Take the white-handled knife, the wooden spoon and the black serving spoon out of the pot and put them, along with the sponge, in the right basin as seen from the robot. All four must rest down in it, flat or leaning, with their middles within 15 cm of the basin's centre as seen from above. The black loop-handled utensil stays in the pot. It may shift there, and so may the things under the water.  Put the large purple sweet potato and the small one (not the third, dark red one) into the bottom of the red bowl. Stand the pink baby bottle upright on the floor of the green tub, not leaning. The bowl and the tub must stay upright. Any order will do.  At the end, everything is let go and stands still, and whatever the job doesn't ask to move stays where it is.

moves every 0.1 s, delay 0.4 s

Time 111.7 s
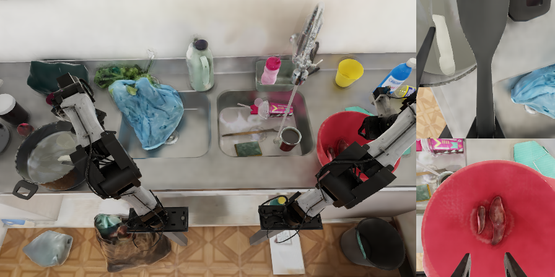C561 R616671347500593536600501499037 L395686357472596508535503593013

L533494512506520503490
L534494513507521502490
L530495511506518502490
L535495513506520501490
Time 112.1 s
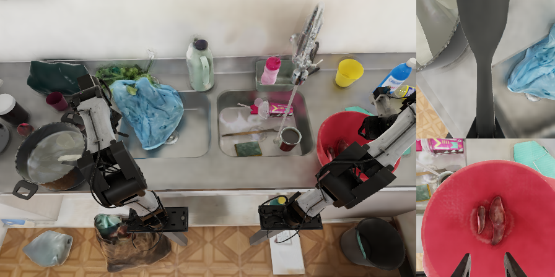C561 R616671347500593536600501499037 L408688360472595515555503583013

L537496515507521501490
L532496512506518501490
L536497513506520500490
L538497514507521500490
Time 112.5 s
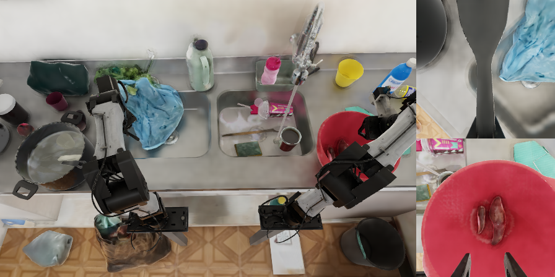C561 R616671347500593536600501499037 L416689362473594521567503574013

L533496513506518499490
L537497514506520499490
L539497516507521499490
L534498513506518499490
